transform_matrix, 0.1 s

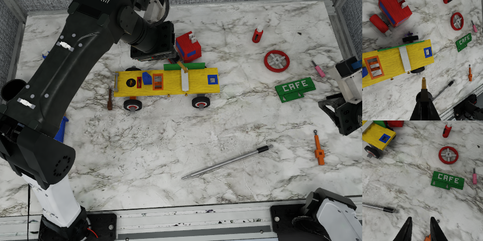R 238 -315 216, 60 30 -74, 47 -88 2, 23. L 374 37 244, 20 -49 -85, -19 -87 46, 8. Camera -24 27 790, 38 -1 -93, -5 -100 -1
right matrix: 0.649 0.466 0.601 0.238 0.358 -0.885 0.299 -0.315 0.671 0.021 -0.741 0.216; gripper: 0.023
left matrix: 0.961 -0.190 0.200 0.374 -0.069 -0.868 -0.491 0.037 0.267 0.458 -0.848 0.244; gripper: 0.008

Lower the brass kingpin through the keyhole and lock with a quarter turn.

right matrix: 0.653 0.488 0.579 0.235 0.361 -0.873 0.329 -0.309 0.666 -0.005 -0.746 0.212
left matrix: 0.950 -0.121 0.288 0.382 -0.022 -0.946 -0.324 0.087 0.312 0.302 -0.901 0.244; gripper: 0.000
